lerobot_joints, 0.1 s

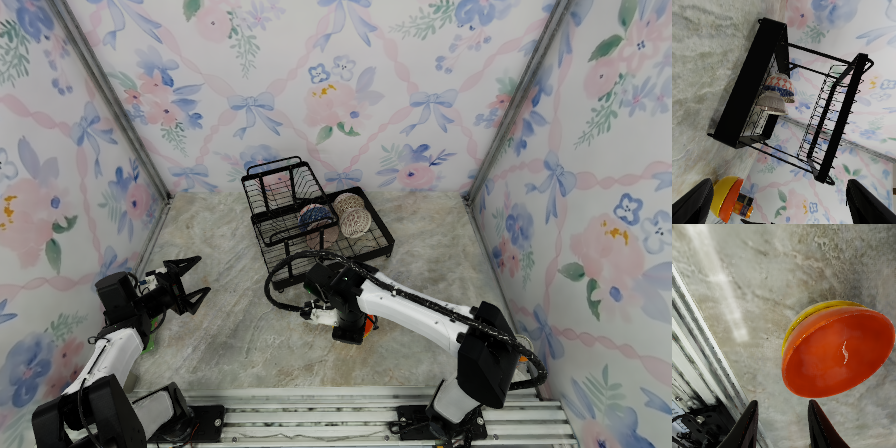R joints 53 91 74 -74 5 -24, 173 -94 131, 5 -6 -100, 97 -22 6, 36. L joints 26 63 24 7 61 -78, 301 288 173, 76 -60 -26, 36 6 93, 93. Camera -125 -42 895, 64 -2 -77, -1 -100 2
{"right_j1.pos": 53.0, "right_j2.pos": 91.3, "right_j3.pos": 74.1, "right_j4.pos": -73.7, "right_j5.pos": 4.5, "right_j6.pos": -23.8, "right_grip.pos": 39, "left_j1.pos": 26.4, "left_j2.pos": 62.8, "left_j3.pos": 24.4, "left_j4.pos": 7.4, "left_j5.pos": 60.5, "left_j6.pos": -77.6, "left_grip.pos": 100}

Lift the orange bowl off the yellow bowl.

{"right_j1.pos": 52.7, "right_j2.pos": 92.0, "right_j3.pos": 72.4, "right_j4.pos": -71.0, "right_j5.pos": 4.3, "right_j6.pos": -24.1, "right_grip.pos": 39, "left_j1.pos": 26.4, "left_j2.pos": 62.8, "left_j3.pos": 24.4, "left_j4.pos": 7.4, "left_j5.pos": 60.5, "left_j6.pos": -77.6, "left_grip.pos": 100}
